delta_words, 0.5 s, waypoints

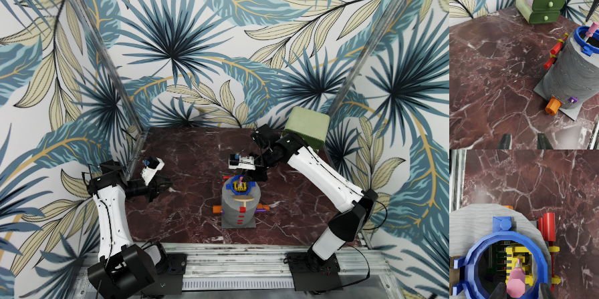R 88 636 363, -51 86 -1, -2 0 100, 26. L -202 637 335, 73 50 46, 61 -19 -77, 20. Camera 890, 1 79 61, 100 -2 0

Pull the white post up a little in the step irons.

R right 22 up 44 near 3 ccw 1 close 1 L right 0 open 1
